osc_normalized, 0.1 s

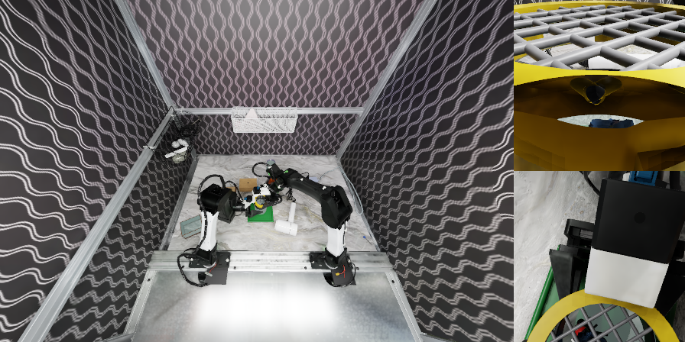R 277 40 121, -19 60 -77, 96 29 -1, 80. L 277 49 45, 8 -99 -13, -100 -8 -1, 70. Camera -126 58 887, 63 1 -78, 1 -100 -1

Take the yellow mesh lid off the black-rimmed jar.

[-0.061, 0.014, 0.094, -0.008, 0.010, 0.023, -0.48, 0.000, 0.000, 0.000, 0.000, 0.000, 0.000, -0.28]
